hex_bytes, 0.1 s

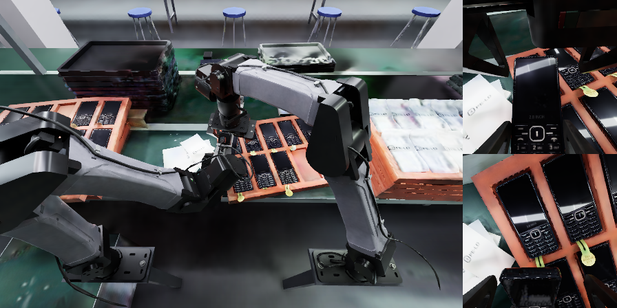R 2 451 418, 6 98 20, 97 -1 -23, 91. L -21 474 353, 17 42 89, 97 7 -21, 56. Camera 557, 0 79 61, 100 1 0

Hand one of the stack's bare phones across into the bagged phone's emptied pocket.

8047E87FC80080080000980080080080080080070C
